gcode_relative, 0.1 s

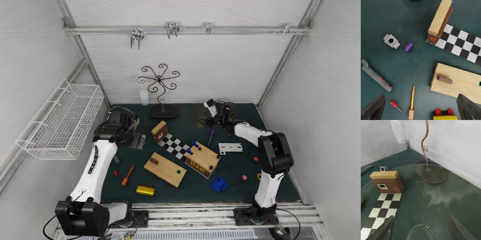R 490 -79 179, 51 78 -37, 82 -57 -9, 71. L 302 276 219, 48 -11 -87, -25 -97 -1, 94. Camera -135 66 887, 64 -2 -76, -2 -100 1

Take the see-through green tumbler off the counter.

T1 G91 G1 X12.9 Y0.9 Z-4.0 A0.0 B0.1 C-1.6 S65.7
